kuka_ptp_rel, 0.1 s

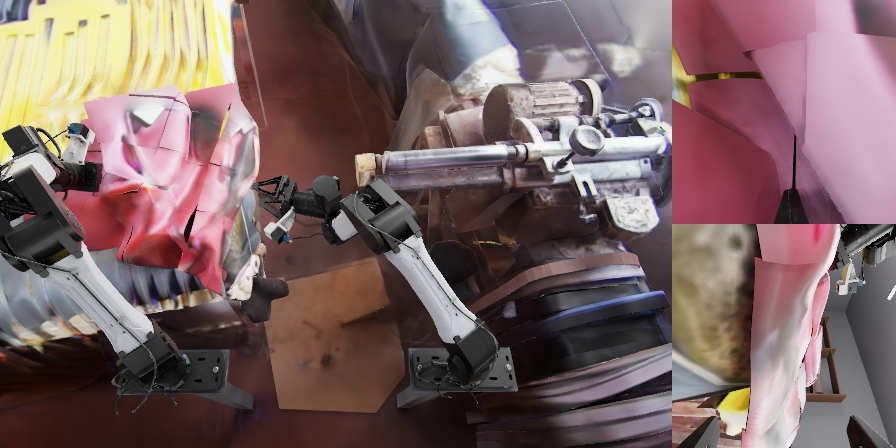R joints 36 160 88 71 -40 -92, 424 151 -9, 24 97 -2, -1 3 100, 79. L joints 36 125 89 -27 21 38, 451 542 39, 56 -4 -83, -12 -99 -4, 0. Camera -123 -27 887, 46 -1 -89, -1 -100 1

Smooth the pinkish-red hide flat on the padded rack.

R: PTP_REL {A1 0.63, A2 1.58, A3 4.50, A4 -2.92, A5 0.26, A6 -0.20}
R: GRIP(79.5)
L: PTP_REL {A1 0.00, A2 0.00, A3 0.00, A4 0.02, A5 -0.09, A6 0.00}
